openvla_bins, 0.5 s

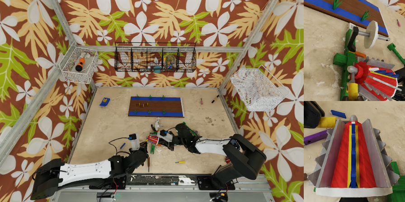R 48 258 828, -86 20 47, 17 -75 64, 14. L -40 253 776, 38 -35 86, 85 -23 -47, 10. Camera 874, 1 -63 -78

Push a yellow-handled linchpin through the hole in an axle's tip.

128 130 125 127 126 129 0 126 117 128 135 127 119 0
